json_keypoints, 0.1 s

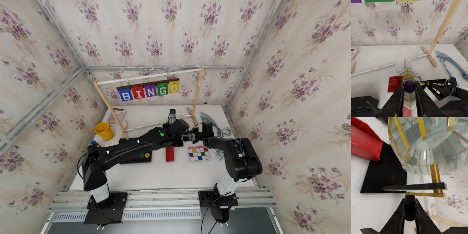R 382 -148 81, 49 72 -50, 68 5 73, 18. L 358 -55 239, 87 -3 -49, -3 -100 0, 21. Camera -56 -60 791, 64 -2 -77, -2 -100 1
{"right": {"points": [323.5, -234.5, 140.5, 369.3, -149.2, 67.2, 394.8, -147.4, 94.8]}, "left": {"points": [252.8, -51.1, 297.4, 356.8, -75.1, 239.0, 358.2, -34.4, 238.9]}}

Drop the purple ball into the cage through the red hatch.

{"right": {"points": [323.5, -234.5, 140.5, 371.0, -149.1, 69.1, 393.1, -147.6, 92.9]}, "left": {"points": [260.0, -56.2, 281.6, 365.0, -75.4, 223.8, 365.7, -39.0, 224.5]}}
